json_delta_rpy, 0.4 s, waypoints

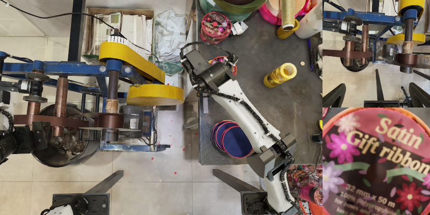R 445 -136 44, 28 -31 -91, -72 -70 2, 71. L 272 395 253, 43 -2 -90, 3 -100 3, 94. Camera 233 53 843, 14 0 -99, -1 -100 0

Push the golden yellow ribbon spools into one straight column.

{"right": {"position": {"x": 4.0, "y": 1.9, "z": 1.0}, "rotation": {"roll": 1.2, "pitch": -0.8, "yaw": -0.3}, "grip": 0.74}, "left": {"position": {"x": -0.1, "y": -0.1, "z": 0.1}}}
